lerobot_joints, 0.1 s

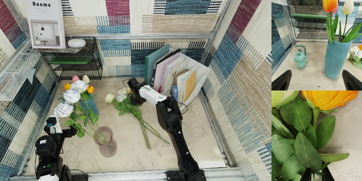R joints 28 137 116 -53 5 16, 472 -69 27, 26 4 -97, 19 -98 1, 19. L joints 11 20 7 8 11 1, 265 324 197, 100 1 -10, 1 -100 1, 92. Camera -109 -34 886, 63 -3 -78, -4 -100 0
{"right_j1.pos": 27.7, "right_j2.pos": 137.3, "right_j3.pos": 115.5, "right_j4.pos": -52.7, "right_j5.pos": 5.2, "right_j6.pos": 16.1, "right_grip.pos": 21, "left_j1.pos": 11.1, "left_j2.pos": 19.5, "left_j3.pos": 7.1, "left_j4.pos": 8.1, "left_j5.pos": 10.7, "left_j6.pos": 0.7, "left_grip.pos": 100}

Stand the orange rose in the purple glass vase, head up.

{"right_j1.pos": 27.9, "right_j2.pos": 137.2, "right_j3.pos": 115.5, "right_j4.pos": -52.7, "right_j5.pos": 5.1, "right_j6.pos": 16.0, "right_grip.pos": 21, "left_j1.pos": 11.1, "left_j2.pos": 19.5, "left_j3.pos": 7.1, "left_j4.pos": 8.1, "left_j5.pos": 10.7, "left_j6.pos": 0.7, "left_grip.pos": 100}
